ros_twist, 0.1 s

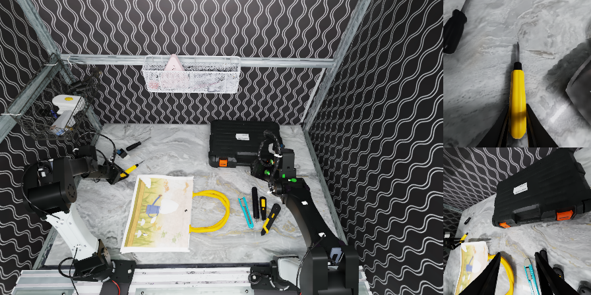R 354 -226 177, 70 34 -63, 0 -88 -48, 51. L 395 358 17, 46 -40 -79, -62 -78 3, 21. Camera -133 -84 893, 63 0 -78, 4 -100 3

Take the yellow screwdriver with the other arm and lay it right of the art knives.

right_twist: {linear: {x: -0.016, y: 0.110, z: 0.001}, angular: {x: 0.49, y: 0.34, z: 0.38}}
right_gripper: {position: 0.050}
left_twist: {linear: {x: -0.091, y: -0.199, z: 0.131}, angular: {x: -0.68, y: 0.22, z: 0.43}}
left_gripper: {position: 0.011}
